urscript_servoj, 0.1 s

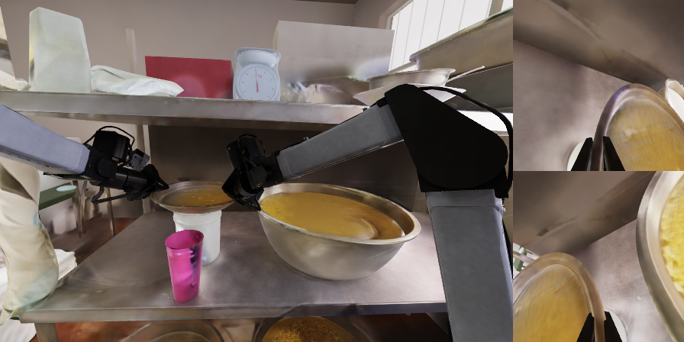R joints 46 106 80 -3 30 53, 427 18 206, 88 20 -44, -8 -83 -55, 9. L joints 1 85 57 2 23 -28, 451 258 217, 83 -37 -41, -8 -82 56, 11. Camera -140 -6 391, 98 -5 -19, -5 -100 3
servoj([0.8047, 1.8499, 1.3998, -0.0520, 0.5267, 0.9227]) # right
rq_move(231) # right
servoj([0.0195, 1.4820, 1.0014, 0.0378, 0.4048, -0.4910]) # left
rq_move(225) # left

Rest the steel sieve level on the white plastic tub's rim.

servoj([0.7998, 1.8479, 1.3980, -0.0400, 0.5196, 0.9232]) # right
rq_move(255) # right
servoj([0.0221, 1.4897, 1.0017, 0.0402, 0.4066, -0.5117]) # left
rq_move(255) # left
